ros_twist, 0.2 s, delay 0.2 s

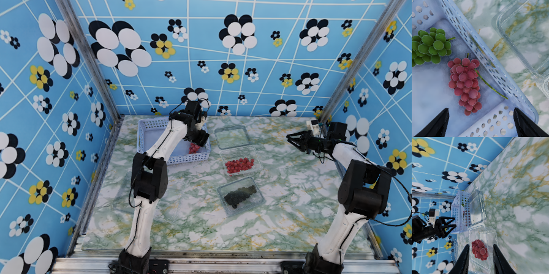R 498 -303 139, 54 75 -38, -1 -45 -89, 29. L 512 113 106, 34 -22 -92, -47 -88 4, 72. Camera -95 73 900, 62 0 -79, 1 -100 1

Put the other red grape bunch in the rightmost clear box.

right_twist: {linear: {x: 0.000, y: 0.000, z: 0.000}, angular: {x: 0.00, y: 0.00, z: 0.00}}
right_gripper: {position: 0.030}
left_twist: {linear: {x: 0.012, y: 0.000, z: -0.022}, angular: {x: 0.00, y: 0.02, z: 0.03}}
left_gripper: {position: 0.073}
